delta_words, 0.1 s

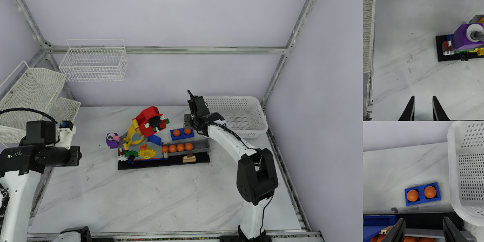R 56 714 604, -18 74 65, 98 17 7, 49. L -370 623 363, 0 85 52, 100 -1 2, 21. Camera 891, 1 76 65, 100 -1 0

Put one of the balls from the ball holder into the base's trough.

R left 6 down 30 away 12 tipnear 7 cw 7 tipright 5 open 1 L right 0 close 1
